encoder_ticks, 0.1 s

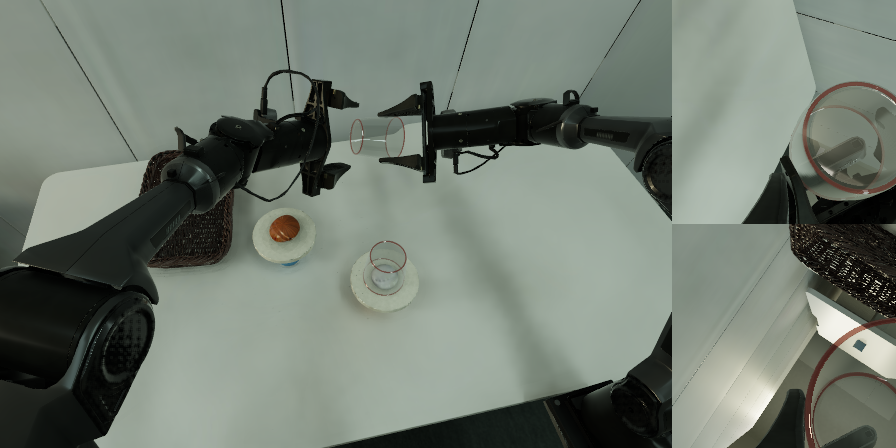R joints 1 116 -77 88 58 22, 470 -101 241, 39 87 -32, -81 15 -57, 71. L joints -25 109 -83 -71 27 -21, 446 -20 282, 49 -73 -48, 49 -23 84, 91. Camera 1 96 711, 55 -13 -83, -22 -98 0
2056,3369,1168,3046,2703,2303,71,1758,3290,1105,1239,2356,1808,91

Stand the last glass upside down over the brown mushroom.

2056,3369,1168,3046,2703,2303,57,1741,3327,1084,1207,2338,1836,92
